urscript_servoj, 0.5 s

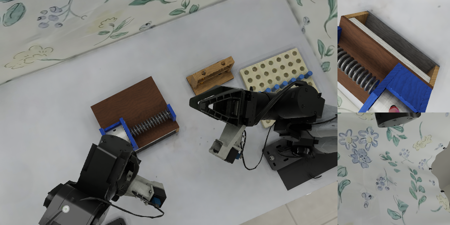R joints 48 53 15 65 -20 -105, 159 -49 322, 31 86 41, -52 -21 83, 36. L joints -53 57 55 -61 -1 94, 143 126 169, 28 -35 -90, -49 75 -44, 38. Camera 44 70 899, 21 -10 -97, -43 -90 0
servoj([0.8295, 0.9239, 0.2560, 1.1275, -0.3548, -1.8388]) # right
rq_move(156) # right
servoj([-0.9170, 0.9993, 0.9572, -1.0677, -0.0134, 1.6367]) # left
rq_move(150) # left

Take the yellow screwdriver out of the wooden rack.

rq_move(153) # right
servoj([-0.8963, 1.0421, 1.1184, -1.1399, 0.1184, 1.4721]) # left
